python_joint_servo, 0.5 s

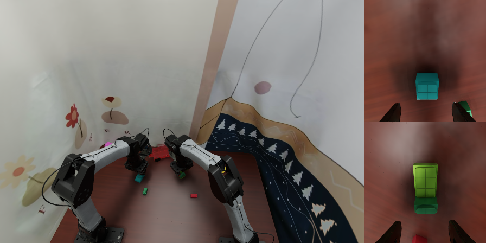R joints 43 126 105 -72 0 3, 305 -30 64, -3 -3 -100, 63 -77 1, 55. L joints -20 101 69 -58 0 -2, 290 203 59, -1 0 -100, -31 -95 0, 59. Camera -94 -54 865, 69 5 -72, 7 -100 1
right.servo_j([0.749, 2.192, 1.832, -1.251, 0.005, 0.060])
right.gripper.move(0.055)
left.servo_j([-0.350, 1.764, 1.208, -1.020, 0.004, -0.034])
left.gripper.move(0.059)

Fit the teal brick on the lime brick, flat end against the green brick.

right.servo_j([0.588, 1.951, 1.598, -1.237, 0.006, -0.019])
right.gripper.move(0.056)
left.servo_j([-0.348, 1.761, 1.174, -1.002, 0.006, -0.042])
left.gripper.move(0.058)
